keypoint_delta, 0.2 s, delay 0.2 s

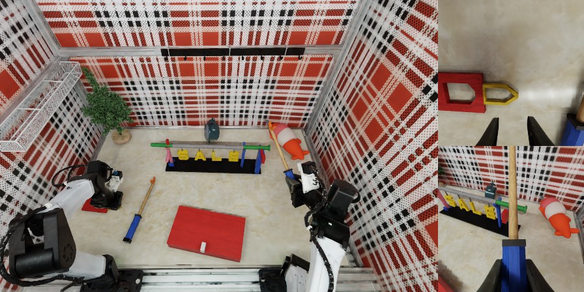R 252 632 389, -32 34 88, 94 -1 35, 24. L -426 826 386, -6 98 17, 99 9 -12, 32. Camera 882, 0 76 65, 100 0 0

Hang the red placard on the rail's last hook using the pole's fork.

R500500500522500508478500492 L500501502506500501498500502
